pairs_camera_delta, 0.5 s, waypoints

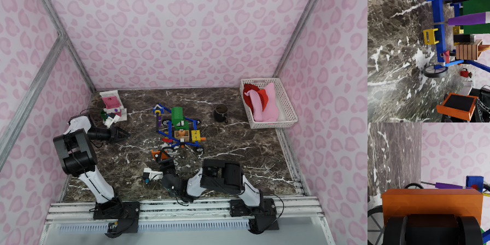R -98 160 958, -33 -73 60, -4 -62 -78, 68. L -279 69 983, 83 13 54, 54 -43 -73, 31. Camera 986, 0 -55 -83

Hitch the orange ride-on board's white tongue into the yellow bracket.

R: position x=+0 y=-12 z=-9 rotation rx=+1.1 ry=-1.7 rz=+4.0 grip=-41 | L: position x=+9 y=+3 z=-11 rotation rx=-25.6 ry=-3.5 rz=-12.5 grip=+1
